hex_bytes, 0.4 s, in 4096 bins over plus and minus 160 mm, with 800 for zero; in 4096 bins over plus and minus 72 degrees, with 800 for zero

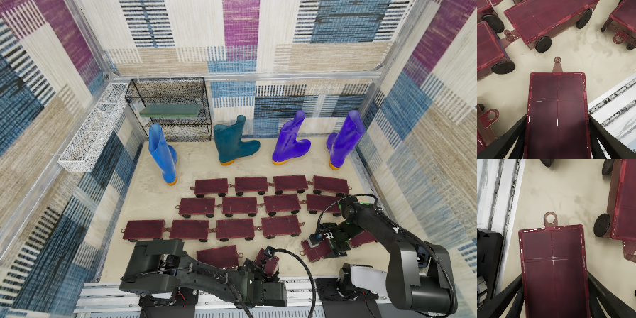R 301 842 256, -42 90 -11, -23 2 97, 76. L 71 839 174, 29 81 51, 86 0 -51, 75. Camera 879, -1 78 63, 100 2 0

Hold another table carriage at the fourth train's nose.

8017FC7FD80980080448480080080080080080043E
